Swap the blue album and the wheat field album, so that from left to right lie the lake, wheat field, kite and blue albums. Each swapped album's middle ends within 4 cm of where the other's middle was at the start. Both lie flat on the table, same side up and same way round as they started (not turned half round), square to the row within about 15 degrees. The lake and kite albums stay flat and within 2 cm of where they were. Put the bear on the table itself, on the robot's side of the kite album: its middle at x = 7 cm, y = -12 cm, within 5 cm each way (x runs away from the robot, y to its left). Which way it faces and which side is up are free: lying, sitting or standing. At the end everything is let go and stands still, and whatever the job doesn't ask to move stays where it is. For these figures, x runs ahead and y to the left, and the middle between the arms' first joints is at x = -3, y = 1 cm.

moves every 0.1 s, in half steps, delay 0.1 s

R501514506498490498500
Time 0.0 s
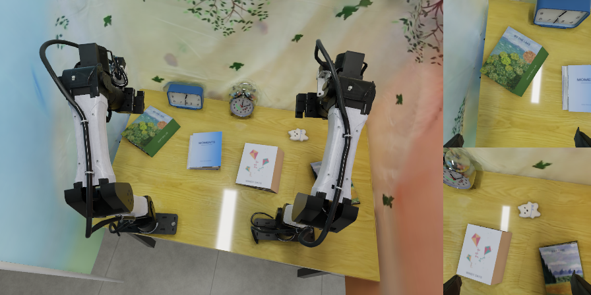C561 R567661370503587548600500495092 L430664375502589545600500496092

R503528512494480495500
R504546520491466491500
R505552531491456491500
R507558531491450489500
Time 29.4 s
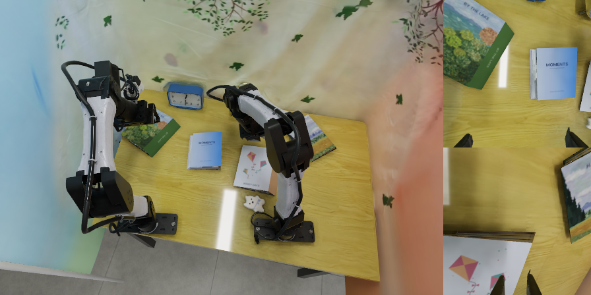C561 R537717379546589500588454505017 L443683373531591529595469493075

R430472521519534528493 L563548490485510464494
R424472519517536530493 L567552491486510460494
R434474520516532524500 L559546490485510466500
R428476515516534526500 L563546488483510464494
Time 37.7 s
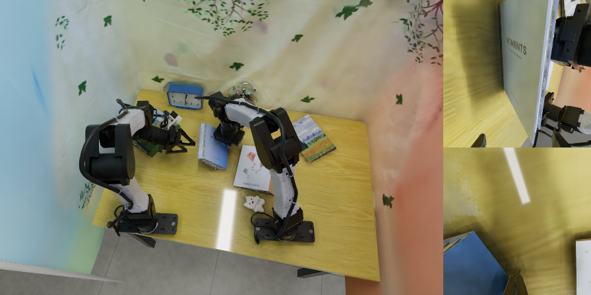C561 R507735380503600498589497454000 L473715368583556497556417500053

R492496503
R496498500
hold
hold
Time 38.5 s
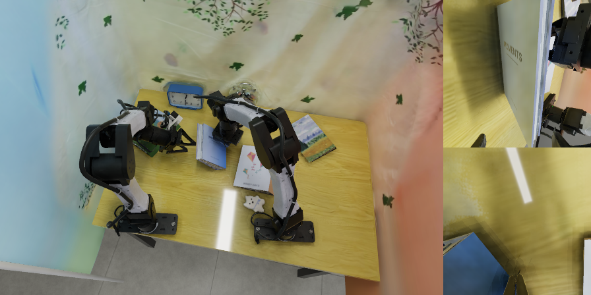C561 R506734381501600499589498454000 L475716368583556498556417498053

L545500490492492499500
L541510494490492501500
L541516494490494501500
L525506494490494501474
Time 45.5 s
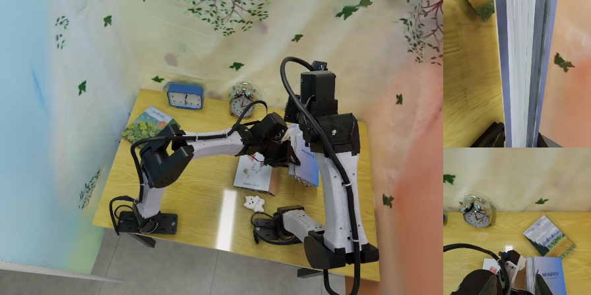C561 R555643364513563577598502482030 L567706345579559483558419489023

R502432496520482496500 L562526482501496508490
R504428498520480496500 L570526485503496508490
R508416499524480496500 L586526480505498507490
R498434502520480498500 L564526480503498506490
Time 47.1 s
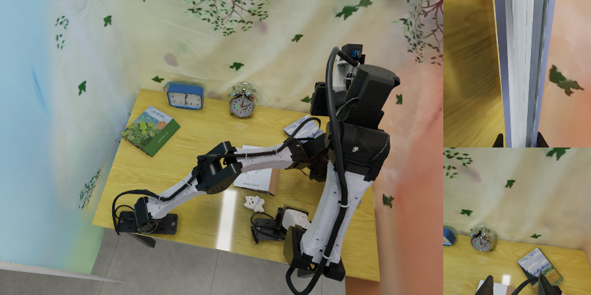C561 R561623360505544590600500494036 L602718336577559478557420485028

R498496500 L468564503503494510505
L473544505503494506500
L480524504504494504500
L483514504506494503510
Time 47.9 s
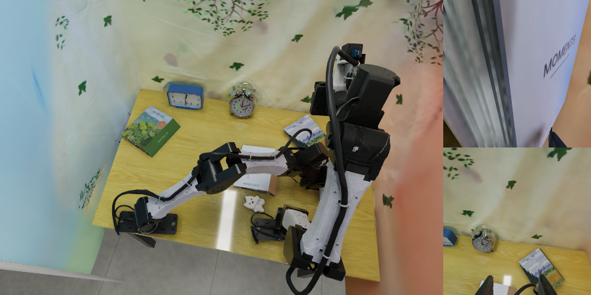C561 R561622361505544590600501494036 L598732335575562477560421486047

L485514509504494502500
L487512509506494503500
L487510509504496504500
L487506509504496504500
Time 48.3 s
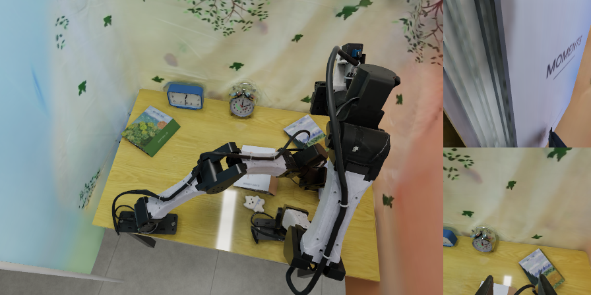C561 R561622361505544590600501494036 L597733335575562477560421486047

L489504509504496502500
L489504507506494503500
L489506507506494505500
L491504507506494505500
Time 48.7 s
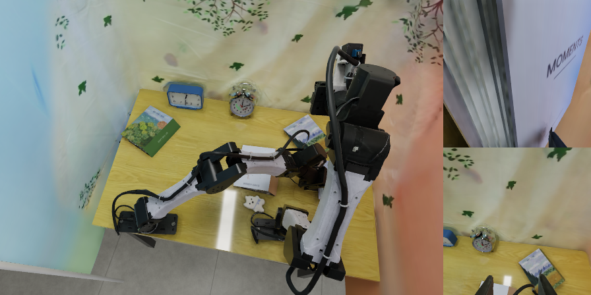C561 R561622361505544590600501494036 L597734336575561477560421486047

L493502505504496504500
L494502503
L498502502
hold
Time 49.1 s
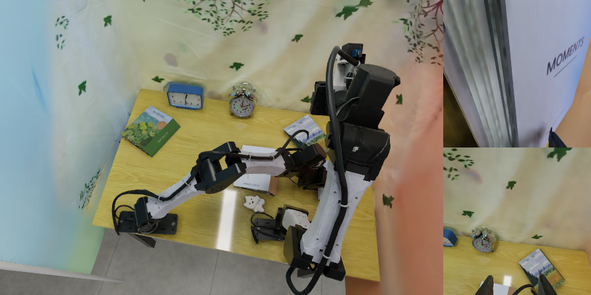C561 R561622361505544590600501494036 L596734336575563478561422486047

hold
hold
L486500503
L471500507
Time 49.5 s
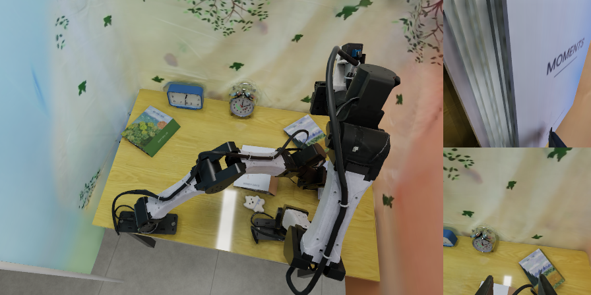C561 R561622361505544590600501494036 L595734336575563479562423486047

L459498510
L458494516
L460464516
L465434513
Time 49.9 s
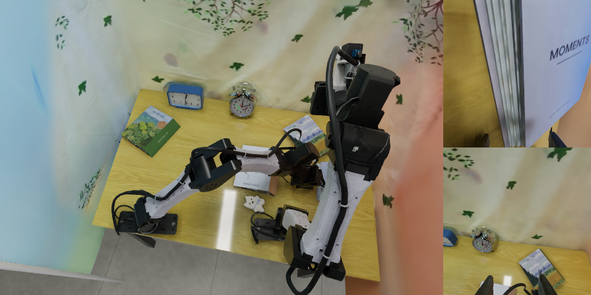C561 R561622361505544590600501494036 L589733338574565481563424486047

L470422523502490496500
L475426534505480494500
L477462548506466501500
L480498558506456505500
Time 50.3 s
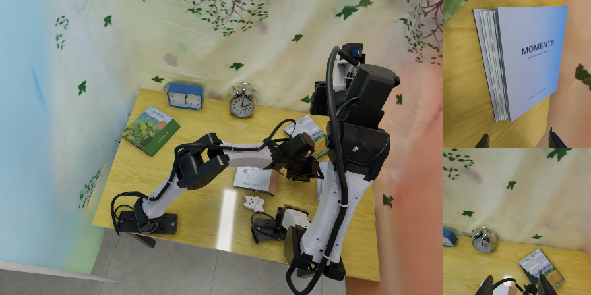C561 R561622361505544590600501494036 L584721342576564487562423487047

L482518564505450507494
L481522568505446507494
L481512570505444507494
L483502571508444503500
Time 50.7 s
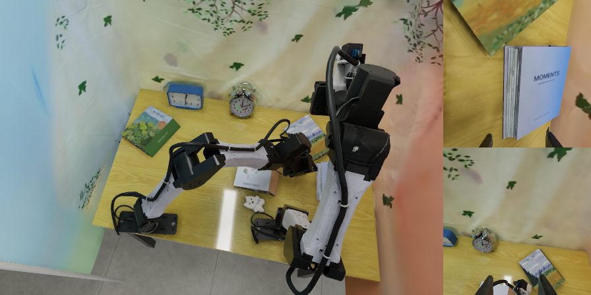C561 R561622361505544590600501494036 L580723350574567507567426497041

L483498571508444503500
L483502569510444503500
L483504569510444503495
L483504571510444503495
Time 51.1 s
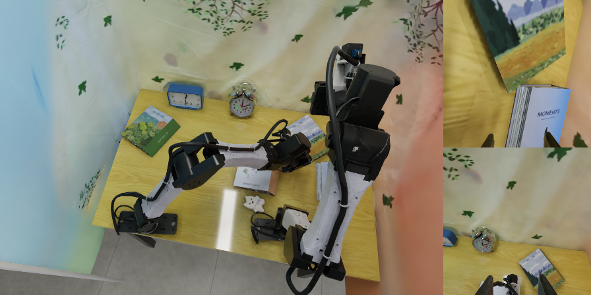C561 R561622361505544590600501494036 L577723360567568530569428511038

L487504571510444501495
L493504572510444499500
L493520568510446501500
L492542560508452503500
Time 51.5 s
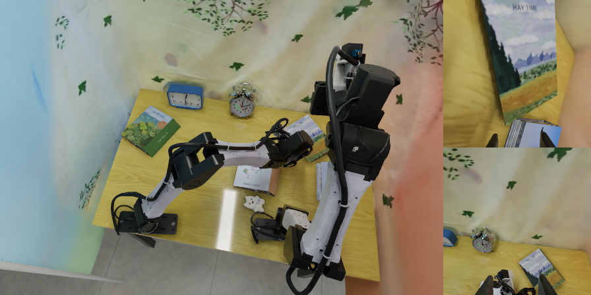C561 R561622361505544590600501494036 L573719371554566553564427525033

L491550545506462505500
L497554528502474504500
L504550519500484500500
L509550511500490500500
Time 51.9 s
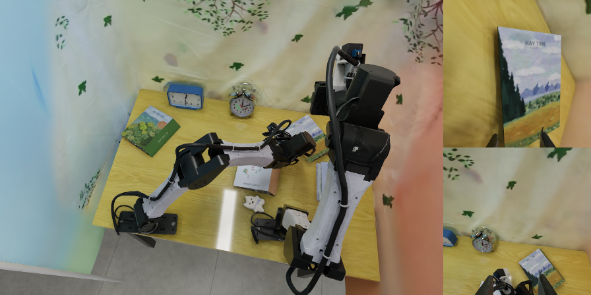C561 R561622361505544590600501494036 L571723376544565562562428531033

L509552507498492500500
L508556505498494502500
L508558503
L508560503
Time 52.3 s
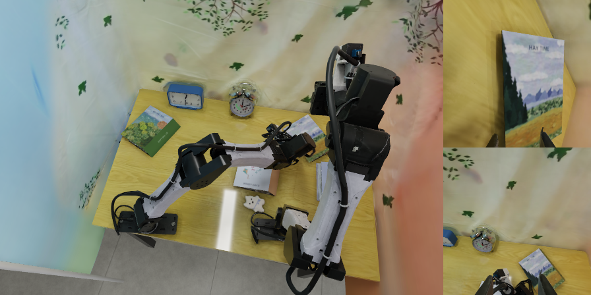C561 R561622361505544590600501494036 L571724377544564563561427532033

L506558501
L504556500496498504500
L504552498496498504500
L504552498496498504500
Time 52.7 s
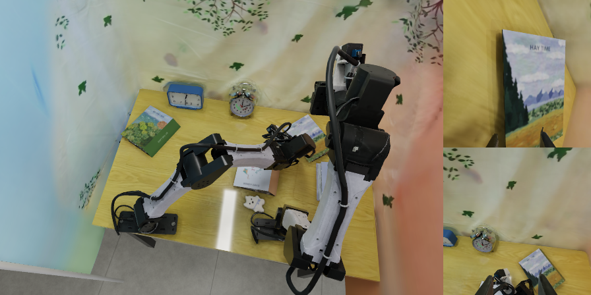C561 R561622361505544590600501494036 L572725377544563563560427532033

L502552498496498504500
L502552498496498504500
L500546498496498504500
L502526498
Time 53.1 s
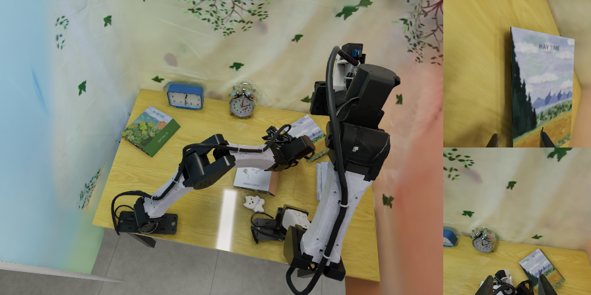C561 R561622361505544590600501494036 L572730377543565563561428533033

L504506500
L506496501
L504494500
L504496500
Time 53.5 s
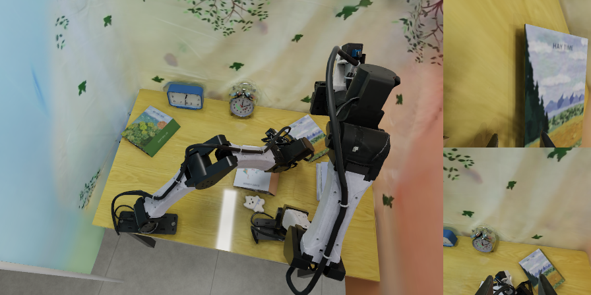C561 R561622361505544590600501494036 L572732377542566563561428534033

L504496500
L504496500
L504496500
L504496500
L502496500
L502498498
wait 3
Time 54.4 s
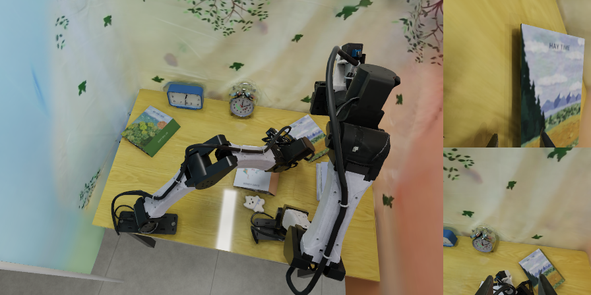C561 R561622361505544590600501494036 L572732377543565563561428534033

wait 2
L510510497
L523520494
L528522497
L528520497
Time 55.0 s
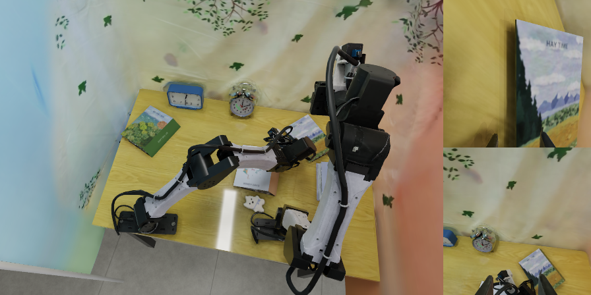C561 R561622361505544590600501494036 L575733378543565563560427534033

L528510503
L527502509
L523500508
L519502508
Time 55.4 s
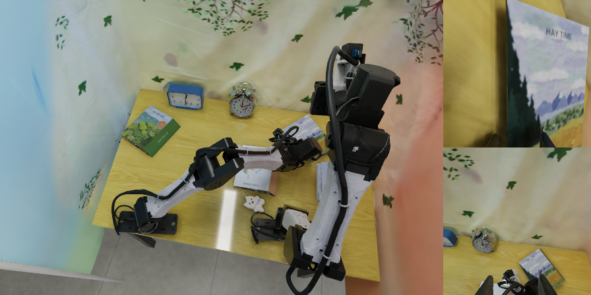C561 R561622361505544590600501494036 L580734379543565563560428534033

L513502507500500502490
L510502505500500502490
L504490502500500500482
L498476500500500500486
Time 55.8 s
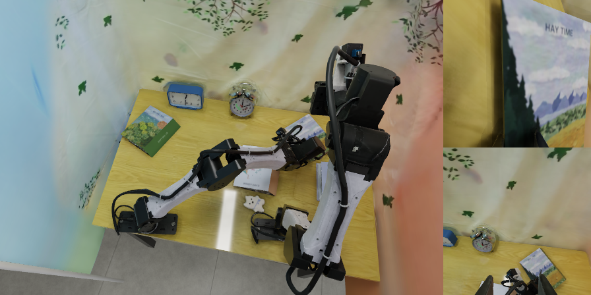C561 R561622361505544590600501494036 L582735380543565563561428534022

L496464500500500502487
L494458499499502506490
L500432500500502504485
L502416502500502504486
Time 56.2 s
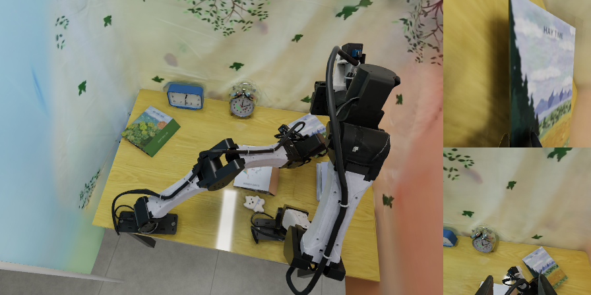C561 R561622361505544590600501494036 L584728381543564563559427534013

L498404500500502504488
L496398500500502502490
L494406499502502500493
L496408500502502498494
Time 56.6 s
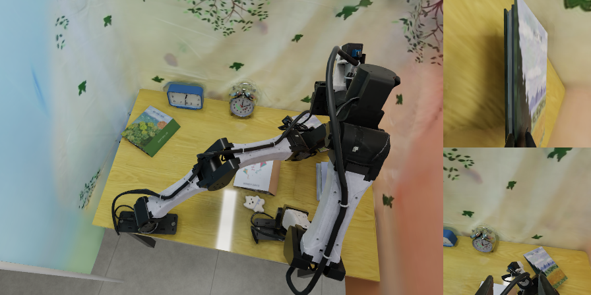C561 R561622361505544590600501494036 L584715381541566563561429535006

L496434500
L500456502
L498482502
L500482502
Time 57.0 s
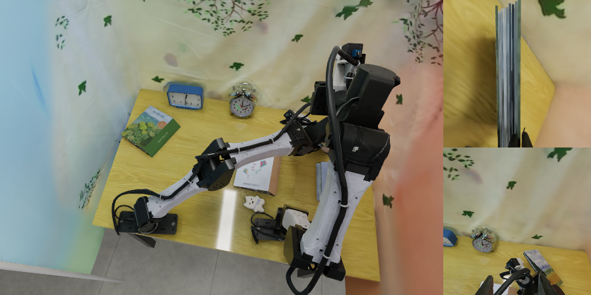C561 R561622361505544590600501494036 L584709381541567562562429535003

L500480502
L500482502
L500482502
L500482502
L500482502
L500482502
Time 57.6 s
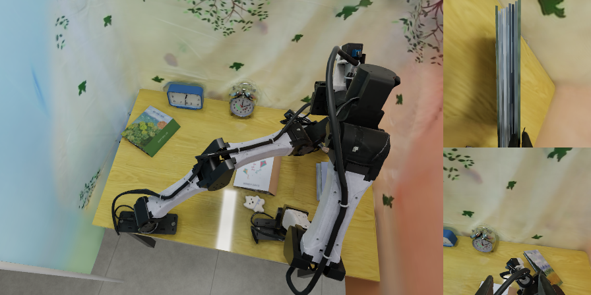C561 R561622361505544590600501494036 L584709380541567562562430535003

L500482502
L500484502
L500484502
L500484504
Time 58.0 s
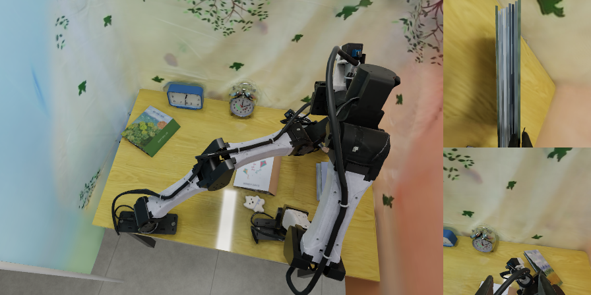C561 R561622361505544590600501494036 L584708380541567562562430534003

L500486502
L500488502
L498490502
L498490502
L498490502
L498492502
L498490500
L500492500
L500492500
hold
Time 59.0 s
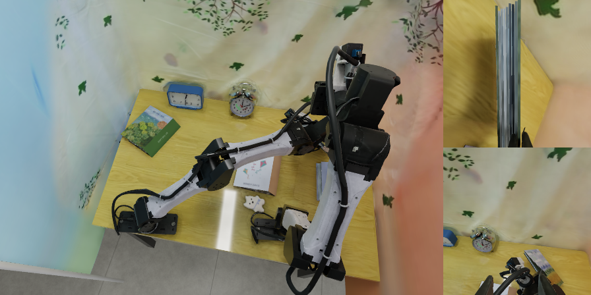C561 R561622361505544590600501494036 L584707380542566562562429534003

hold
hold
L472486497500506498499
L446472495500510498499
L447476491500512502499
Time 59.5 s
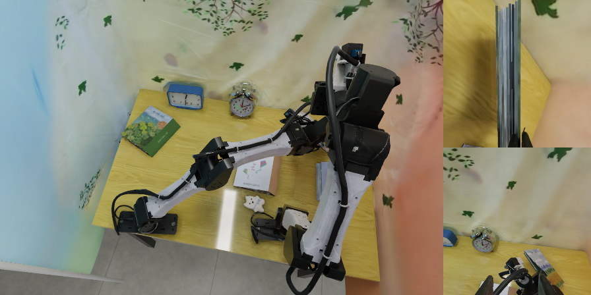C561 R561622361505544590600501494036 L581705379544565562561427533003

L442476498500514502499
L434494497499516506499
L421510490495520512499
L444516492495518510499
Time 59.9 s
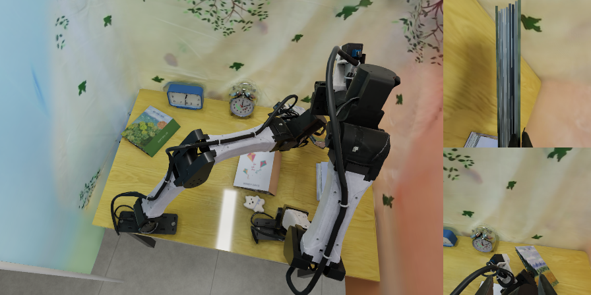C561 R561622361505544590600501494036 L570696379549563560560425529003

L447508491497520506499
L439510488497522506499
L423512482495524508499
L447512491497520508499
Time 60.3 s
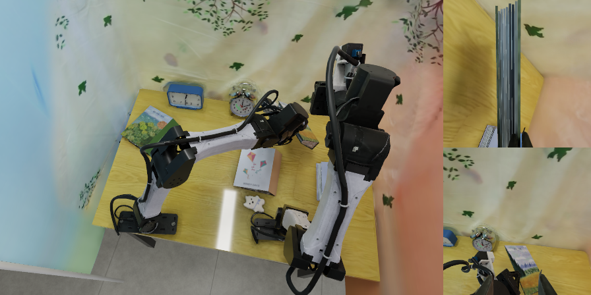C561 R561622361505544590600501494036 L559692378554562557561425524003

L447514489497520506499
L439526484497524506499
L422534480495526508499
L447532487495522508499
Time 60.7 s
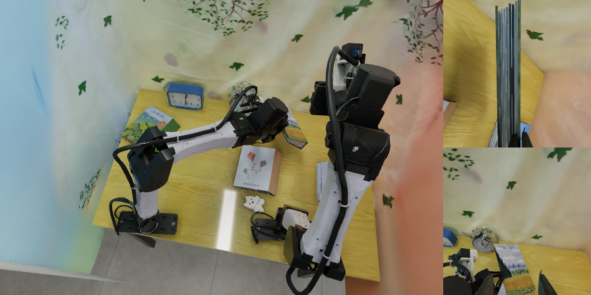C561 R561622361505544590600501494036 L547689378558561554562424520003

L451530487495522506499
L445536483495526506499
L426544479493528507499
L451538483493524505499
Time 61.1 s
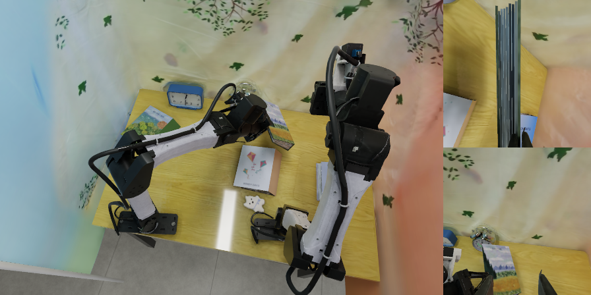C561 R561622361505544590600501494036 L538689377561561550563424516003

L454532481496524504499
L448536479494528503499
L430542473493532505499
L454538481494526503499
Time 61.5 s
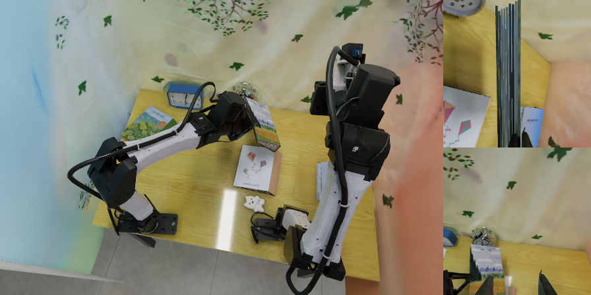C561 R561622361505544590600501494036 L524688377565560546563423510003

L454540475494528503499
L446546473491530505499
L431550471489532505499
L454542475492526503499
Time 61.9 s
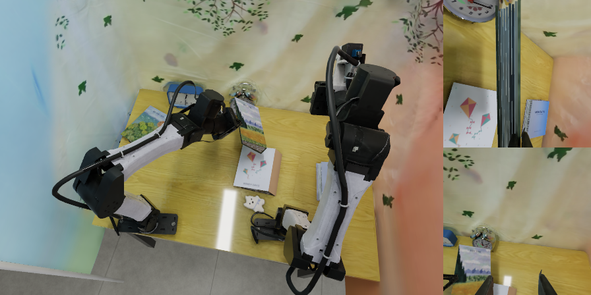C561 R561622361505544590600501494036 L515689376568560542564423506003

L461544472492530501499
L453552469492532501499
L435558469490534501499
L459550472490530499499
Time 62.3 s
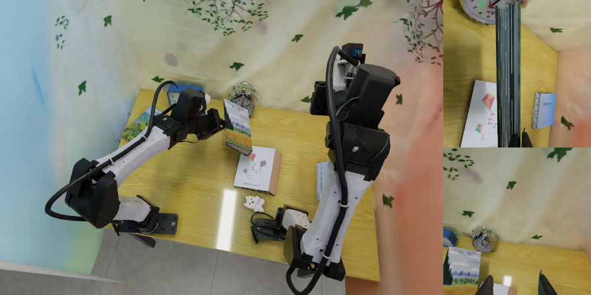C561 R561622361505544590600501494036 L501692376570561538565424502003

L463548470492532497499
L457554468492534495499
L441562466490534495499
L463552468491530493499
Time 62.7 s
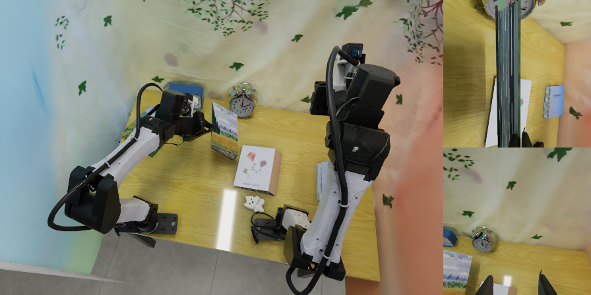C561 R561622361505544590600501494036 L490696375572562532566425498003

L471546467493532491499
L471546467493532489499
L467552469491530491499
L475550471491530489499
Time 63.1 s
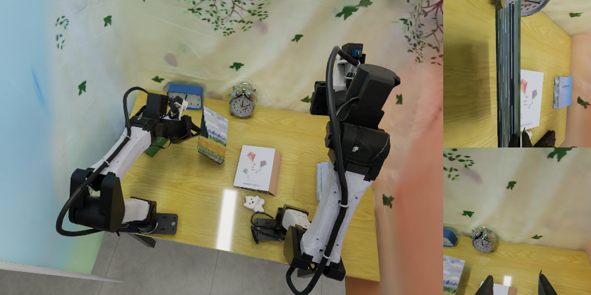C561 R561622361505544590600501494036 L483699374573562529566425493003

L486546475489528489499
L500544478489524487499
L508542481489518485499
L512540479487516485499
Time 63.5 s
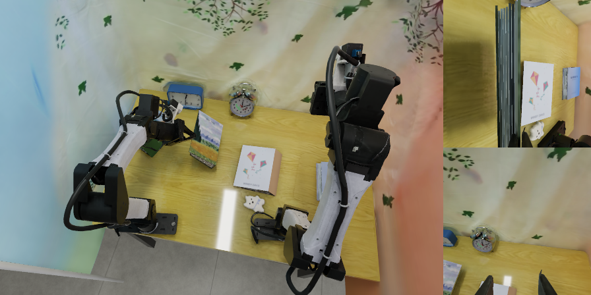C561 R561622361505544590600501494036 L477704373575562524566426487003

L512544477485512486499
L512544477483512486499
L510544479481510486499
L510546479481510486499
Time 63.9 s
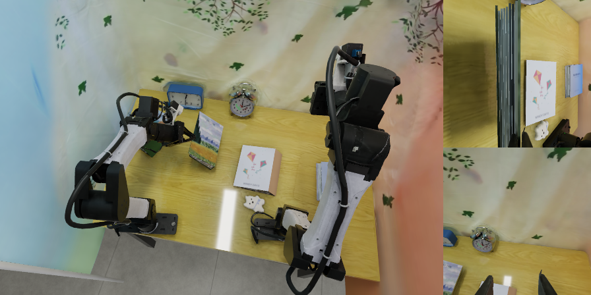C561 R561622361505544590600501494036 L477706373575562523566426485003

L512540479483510486499
L514532477483510484499
L514528477483508484499
L514528477481508484499
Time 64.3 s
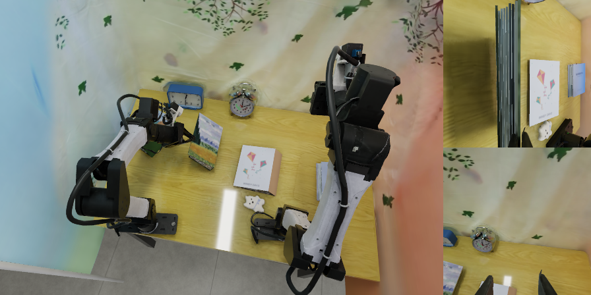C561 R561622361505544590600501494036 L477708373575562523566427484003

L514526477481508486499
L514526477481508486499
L514520479483508486499
L512512483489506489499
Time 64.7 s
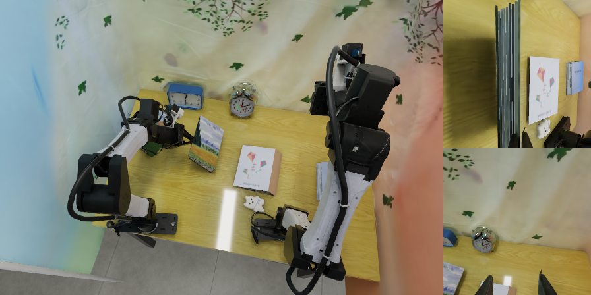C561 R561622361505544590600501494036 L478710371578560518563423487003

L507506489493504493499
L503504492494502497499
L500504496
hold
